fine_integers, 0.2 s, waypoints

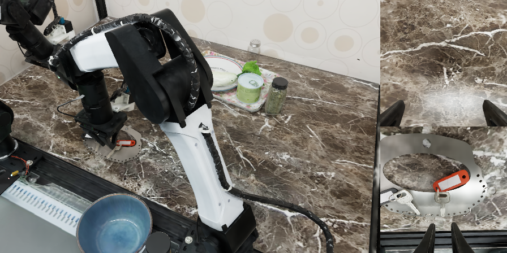R 117 63 50, -1 -1 -100, -1 -100 1, 22. L 269 335 86, 41 1 -91, 2 -100 0, 94. Camera -226 -319 592, 63 30 -71, 44 -90 1
11742,6317,4952,31268,-136,-104,2241,26858,33475,8612,-30682,-362,-6607,9431

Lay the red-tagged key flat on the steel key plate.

13342,4327,9617,31354,-367,35,2344,26871,33472,8603,-30681,-349,-6613,9476
